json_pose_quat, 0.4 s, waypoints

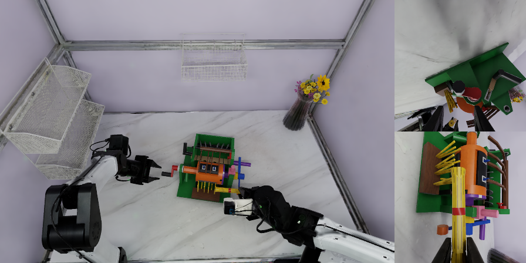R 224 -106 132, 72 39 -57, 63 -5 77, 16. L 327 201 101, 24 -66 -71, 88 -17 45, 37. Camera -116 60 878, 64 -2 -77, -2 -100 0
{"right": {"position": [0.224, -0.106, 0.132], "rotation": [0.165, 0.580, 0.669, 0.434], "gripper": 0.016}, "left": {"position": [0.327, 0.201, 0.101], "rotation": [0.365, 0.757, 0.532, -0.101], "gripper": 0.037}}

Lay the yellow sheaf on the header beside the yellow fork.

{"right": {"position": [0.241, -0.057, 0.134], "rotation": [0.176, 0.569, 0.646, 0.478], "gripper": 0.000}, "left": {"rotation": [0.365, 0.758, 0.532, -0.100], "gripper": 0.038}}
